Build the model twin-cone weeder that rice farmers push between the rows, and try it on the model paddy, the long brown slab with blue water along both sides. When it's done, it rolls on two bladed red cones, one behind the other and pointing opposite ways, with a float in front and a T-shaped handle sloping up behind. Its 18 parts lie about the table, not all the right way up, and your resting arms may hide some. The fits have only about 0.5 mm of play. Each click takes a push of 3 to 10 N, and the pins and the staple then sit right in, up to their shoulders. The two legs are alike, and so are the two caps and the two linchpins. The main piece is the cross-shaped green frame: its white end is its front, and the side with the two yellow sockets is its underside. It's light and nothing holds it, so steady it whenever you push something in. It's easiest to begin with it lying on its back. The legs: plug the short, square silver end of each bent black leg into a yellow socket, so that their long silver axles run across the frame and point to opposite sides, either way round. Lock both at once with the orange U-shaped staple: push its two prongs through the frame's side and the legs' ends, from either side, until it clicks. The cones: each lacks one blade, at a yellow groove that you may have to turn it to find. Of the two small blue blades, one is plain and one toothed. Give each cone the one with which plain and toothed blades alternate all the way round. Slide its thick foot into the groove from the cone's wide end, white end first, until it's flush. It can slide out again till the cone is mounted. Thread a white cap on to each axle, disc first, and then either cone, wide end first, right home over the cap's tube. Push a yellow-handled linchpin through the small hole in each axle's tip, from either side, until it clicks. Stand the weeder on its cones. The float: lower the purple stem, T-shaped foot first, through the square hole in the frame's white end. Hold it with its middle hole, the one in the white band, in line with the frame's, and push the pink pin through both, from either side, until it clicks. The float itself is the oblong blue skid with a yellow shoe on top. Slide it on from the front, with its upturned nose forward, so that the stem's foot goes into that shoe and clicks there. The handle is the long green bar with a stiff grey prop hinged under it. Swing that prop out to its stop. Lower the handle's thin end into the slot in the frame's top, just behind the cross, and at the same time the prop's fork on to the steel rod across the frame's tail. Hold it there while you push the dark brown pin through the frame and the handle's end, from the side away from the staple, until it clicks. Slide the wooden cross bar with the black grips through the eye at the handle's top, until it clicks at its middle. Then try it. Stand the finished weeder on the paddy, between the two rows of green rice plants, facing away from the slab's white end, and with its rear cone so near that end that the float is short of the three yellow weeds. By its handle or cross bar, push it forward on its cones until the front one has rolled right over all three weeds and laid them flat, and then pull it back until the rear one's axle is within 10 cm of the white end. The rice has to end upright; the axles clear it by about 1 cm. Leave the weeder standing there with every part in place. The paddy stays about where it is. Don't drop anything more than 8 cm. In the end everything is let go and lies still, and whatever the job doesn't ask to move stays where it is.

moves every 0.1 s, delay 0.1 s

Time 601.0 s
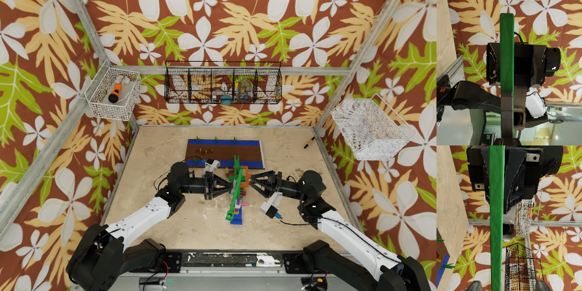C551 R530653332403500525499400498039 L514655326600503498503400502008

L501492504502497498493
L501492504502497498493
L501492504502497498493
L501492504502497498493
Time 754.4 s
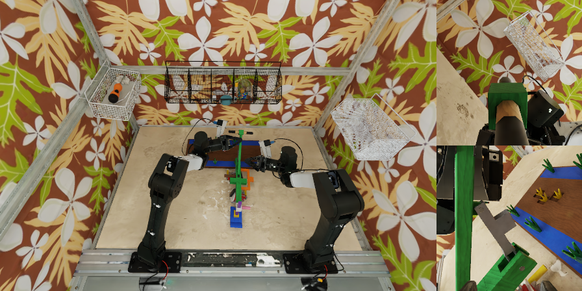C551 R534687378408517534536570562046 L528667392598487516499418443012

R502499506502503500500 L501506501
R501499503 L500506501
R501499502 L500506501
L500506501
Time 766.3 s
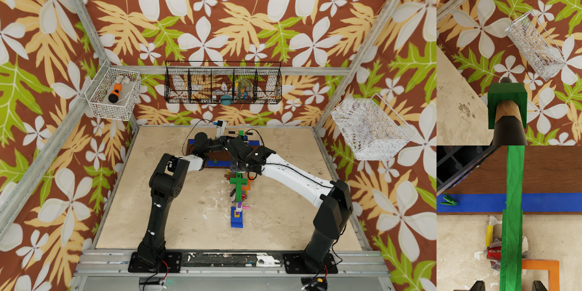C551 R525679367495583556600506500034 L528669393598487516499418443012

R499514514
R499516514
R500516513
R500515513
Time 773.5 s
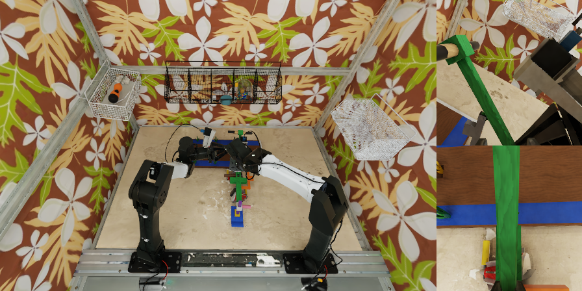C551 R525685372496582558600506498009 L512670379598498518515458410030

R499501499 L489518481524498515500
R499501499 L489519481524499515500
R499502499 L489520481524500515500
R499502499 L489522481524500515500
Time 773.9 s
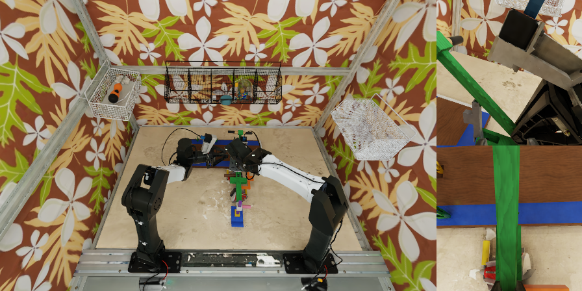C551 R525685372496582558600506498009 L511671374598504518518484403030

R499502499 L488524480524501515500
R499502499 L488525479523502514500
R499502499 L488524479524503514500
R499502499 L489525479523503514500
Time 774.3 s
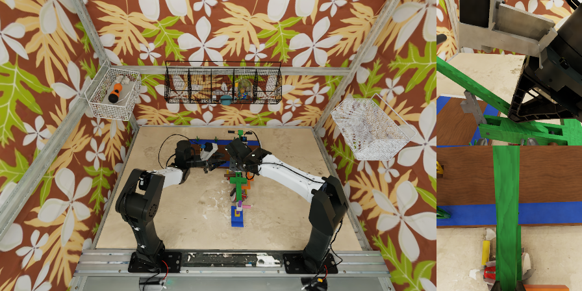C551 R525685372496582558600506498009 L508675369598511518517511402030

R499502499 L489525478523504514500
R499502499 L489526477523505514500
R499502499 L489527477522506514500
R499501499 L489527478520506513500
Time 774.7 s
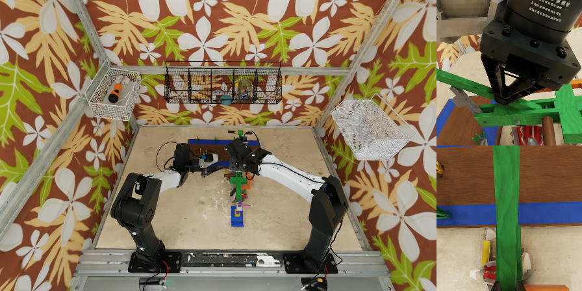C551 R525685372496582558600506498009 L507679364597517517510536407030

R499502499 L489524481515505511500
R499502499 L490523483512504509500
R499502499 L491521484509503508500
R499502499 L492520484507503507500
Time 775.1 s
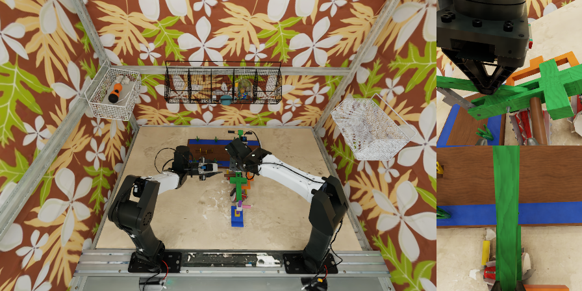C551 R525685372496582558600506498009 L505683361596521516503551414030

R499502499 L492519485506503507500
R499502499 L493518485505503506500
R499502499 L492518485505503506500
R499502499 L493516486502502505500
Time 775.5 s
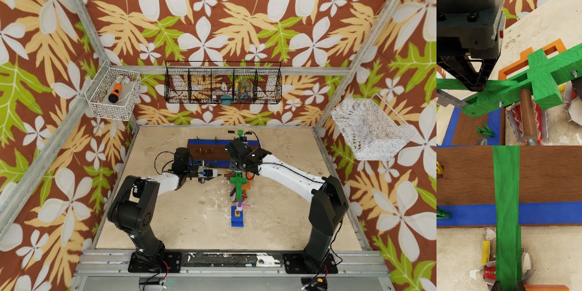C551 R525685372496582558600506498009 L505685360596524515498559419030

R499502499 L494513488500501504500
R499502499 L494511489498500504500
R499502499 L494511489497500503500
R499502499 L495510489496500503500
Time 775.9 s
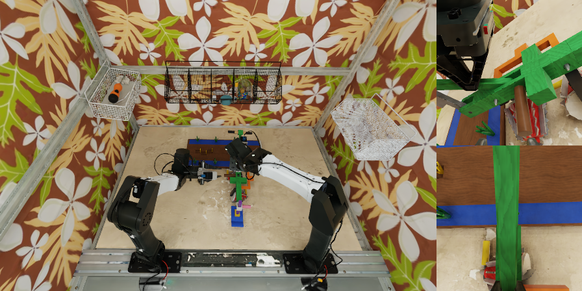C551 R525685372496582558600506498009 L504686359596524515497562421030

R499502499 L495511489496500503500
R499502499 L495511490496500503500
R499502499 L495511490496500503500
R499502499 L495510490496500503500
R499502499 L495510490496500503500
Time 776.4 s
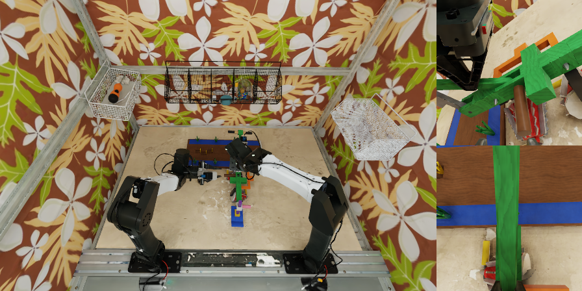C551 R525685372496582558600506498009 L504686359596525515496562421030

R499502499 L495510490496500503500
R499502499 L495510490496500502500
R499502499 L495509490496500502500
R499502499 L495509490496500502500
R499501499 L495509490496500502500
R499502499 L495509490496500502500
R499502499 L495509490496500502500
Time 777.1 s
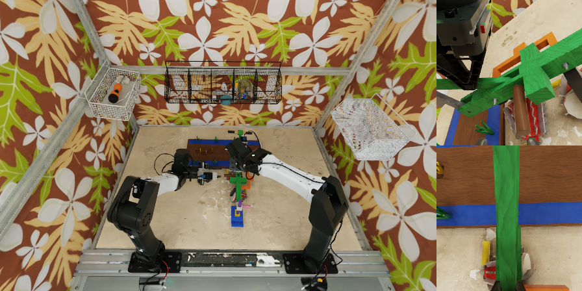C551 R525685372496582558600506498009 L504687359596525515496561421030

R499501499 L496508492497500502500
R499501499 L497506494
R499502499 L498504497
R499502499 L499503498
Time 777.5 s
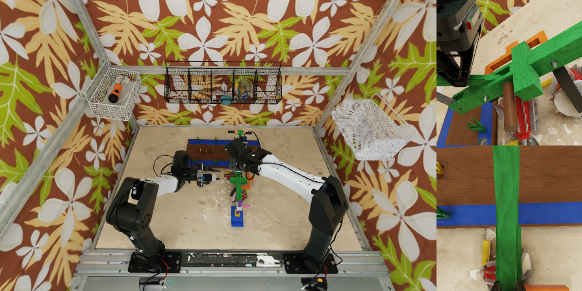C551 R525685372496582558600506498009 L503688357595527514495559420030

R499501499 L499502499
R499502499 L499501499
R499502499 L499502499
R499501499 L499501499
R499502499 L508503500
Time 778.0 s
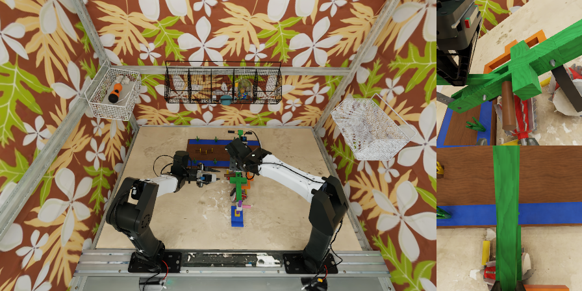C551 R525685372496582558600506498009 L503688357595527515496559420030

R499502499 L515504502
R499501499 L518504503500499500500
R499502499 L519506504
R499501499 L517508506
R499502499 L514508506
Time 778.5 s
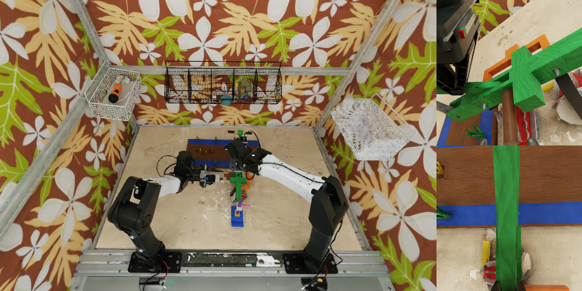C551 R525685372496582558600506498009 L508689357595527515496560420030

R499502499 L512506506
R499501499 L511505506
R499502499 L512505505
R499502499 L513506505
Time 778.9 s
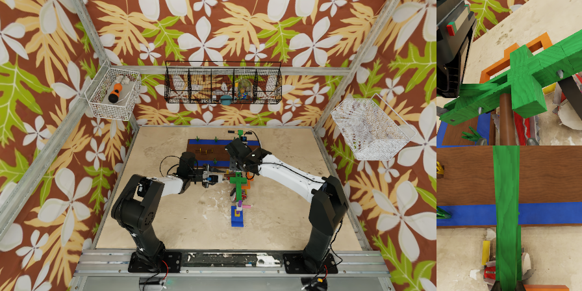C551 R525685372496582558600506498009 L509691358595527515496559420030

R499501499 L512505505
R499502499 L509503506
R499502499 L507501506
R499501499 L506500505
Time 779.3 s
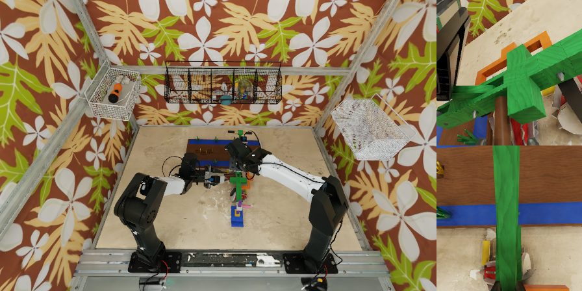C551 R525685372496582558600506498009 L511692358595528515496559419030

R499501499 L506500505
R499501499 L506500505
R499501499 L506500504
R499501499 L506501504
R499501499 L506501504
R499501499 L506501504
R499501499 L506501504
L506501504
L506501504
L505501503
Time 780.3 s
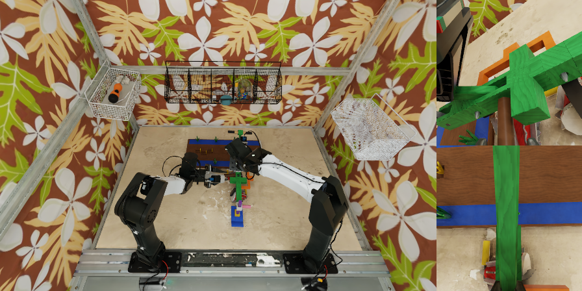C551 R525685372496582558600506498009 L512692359595527515496559420030

L503500502
hold
hold
hold
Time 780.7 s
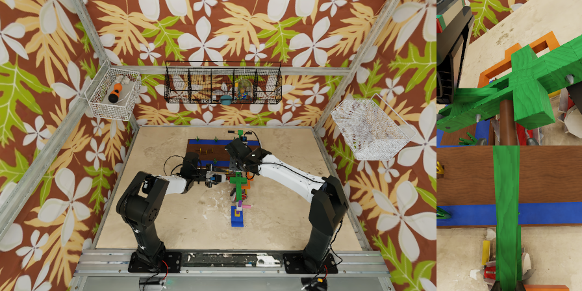C551 R525685372496582558600506498009 L512692359595527516496559420030

hold
L500501500500499500469
L500501500500499500469
L500501500499500500488
L499501500500500500488
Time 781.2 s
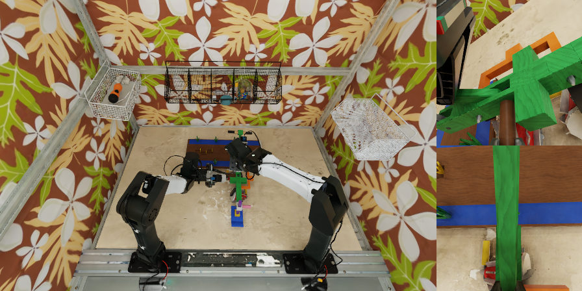C551 R525685372496582558600506498009 L513692359595527516497559419013

L500501500500500500488
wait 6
R502502499499501499492 L498501500
R503504499498501498492 L497501501500499501490
R504505498498501497492 L495502502
R506506498498501497492 L494502502499498501490
R507507497497501496492 L493502502
R508508497497501495492 L493503502
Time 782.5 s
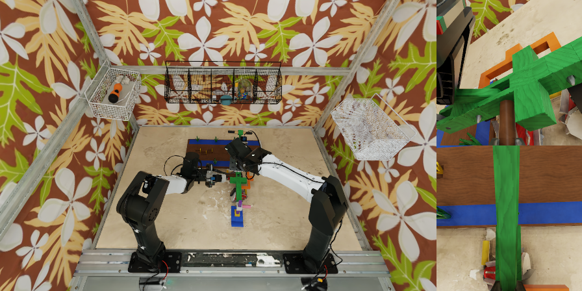C551 R525685372496582557600506498009 L513692359595527516497559419013

R509509496496500495492 L492503503499498502490
R510511495496500494492 L490503503499497502490
R511512495496500493492 L489503504499497502490
R513513494495501493492 L488504504499497502490
R514514494495501492492 L487504505499496502490
R516515493495501491492 L487504505499496502490
R516515493495501491492 L487504505499496502490
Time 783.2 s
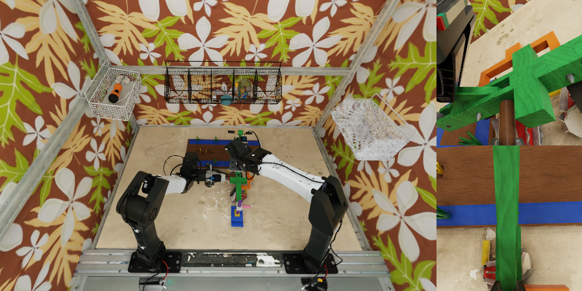C551 R525685372496582557600506497009 L512692359595527515497559419013

R516515493495501491492 L487504505499496502490
R516515493495501491492 L488504505499496502490
R515515493495501491492 L489504505500496502490
R516515493495501491492 L490504505500496503490
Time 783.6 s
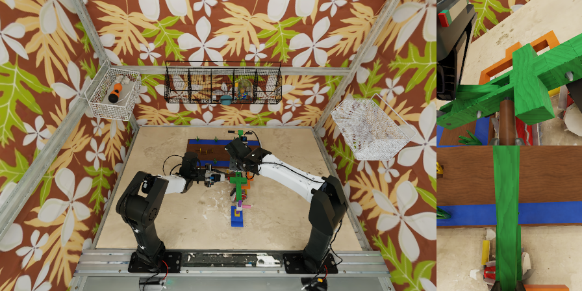C551 R525685372496582557600506497009 L511692359595527515497558419013

R516515493495501491492 L490504505500496503490
R516515493495501491492 L490504505500496503490
R516515493495501491492 L490504504500496502490
R516515493495501491492 L490504504499496502490
R516515493495501491492 L490504504499496502490
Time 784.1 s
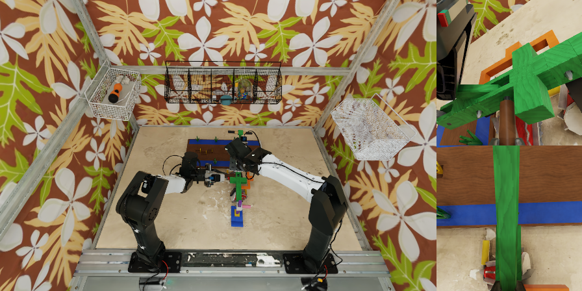C551 R525685372496582557600506497009 L511692359595527515496559419013

R515515493495501491492 L491504504499496502490
R515515493495501491492 L491504504499496502490
R516515493495500491492 L491504504499496502490
R516515493495500491492 L491504504499496502490
R515515493495500491492 L491504504499496502490
R515515493495501491492 L492504504500496502490
R516515493495501491492 L493504503500496502490
R516515493495500491492 L495504503500496502490
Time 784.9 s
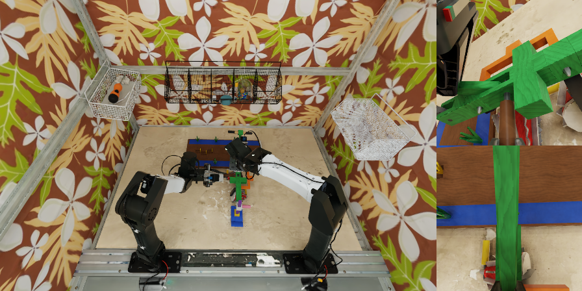C551 R525685372496582557600507497009 L510692359595526515497558419013

R516515493495500491492 L497504503500497502490
R516515493495500491492 L497503503500497502490
R516515493495501491492 L498504503500497502490
R516515493495501491492 L498504503500497502490
R516515493495500491492 L498503503500497502490
R516515493495500491492 L498504503500497502490
R516515493495500491492 L498504503500497502490
R516515493495501491492 L498504503500497502490
R516515493495501491492 L498504503500497502490
R514513494495500492492 L495503502500498502490
R511511495496500493492 L493502501
R509509495496500494492 L492501500500499501490
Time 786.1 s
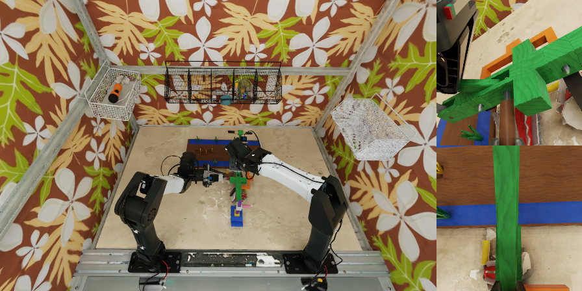C551 R525685372496582557600507497009 L509692359595527516497559419013

R507508496497500496492 L492501499
R505506496497500497492 L492500498500501500490
R503504497498500498492 L492499497500502500490
R501503498499500499492 L494499496
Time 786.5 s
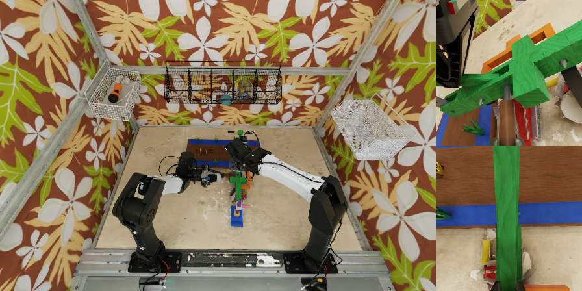C551 R525685372496582558600507497009 L507692359595527517497559420013

R499501498499500500492 L497499496
L500499496
L502499496
L503499495
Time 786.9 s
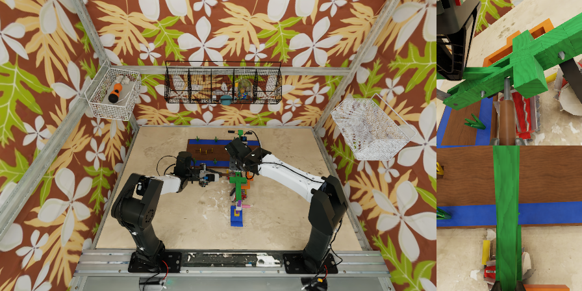C551 R525685372496582558600507497009 L505692360595528517497559420013

L503499495
L503499496
L503499496
L503499495
L503499495
L503499495
L503499495
L503499495
L503499496
L503499496
L502499496
L502499496
L503499496
L503499496
L503499496
L502499496
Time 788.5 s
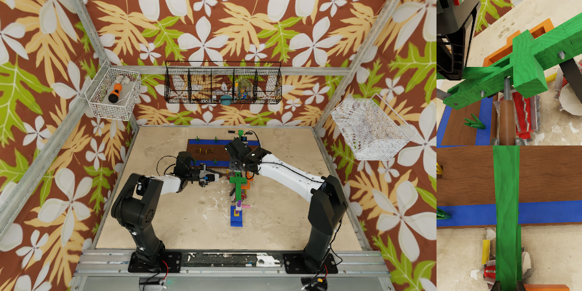C551 R525685372496582557600507497009 L505692359595528517497559420013

L503499496
L503499496
L503499496
L502499496
L503499496
L502499496
R501499500 L502499496
R501497499 L502499496
R501495499 L502499496
R501493499 L502499497
R501491499 L502499497
R501489499 L502499497
R501489500 L502499498
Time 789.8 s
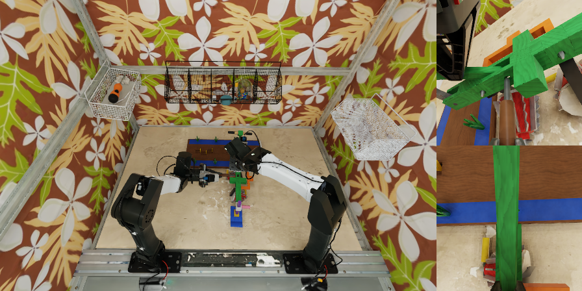C551 R525685372496583555600506497009 L505692359595528516497559419013

R502488501 L502499498
R502488501 L502498498
R502488501 L502498498
R502488501 L502498498
R502488502 L502498498
R502488502503500500492 L502498499
R502488502503500500492 L502498499
R501488502503500500492 L502499499
R502488502 L501499500
R502488502
R502488502
R501488501 L502499500
R501488501 L502499500
R502489502
R502489502
R502489502
R501489501
R501489501
R502489502
R502489502
R502489502
R501489502
R501489501
R501489502
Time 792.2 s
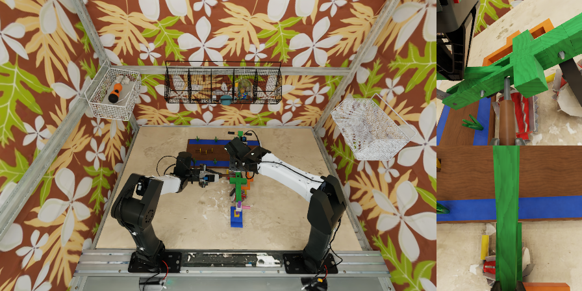C551 R525685371497584555600506497009 L505692359595528516497559419013

R501487502504501501492
R501485501506501501492
R501485501506501501492
R501485501506501501492
R501485502506501501492
R502485502506501500492
R502485501506501500492
R501485501506500501492
R501485501506501501492
R502485501506501501492
R501485501506501501492
R501485501506500501492
R501485501506501501492
R501485501506501501492
R501485501506501501492
R501485501506500501492
R501485501506500501492
R501486501505500501492
R501487501505500501492
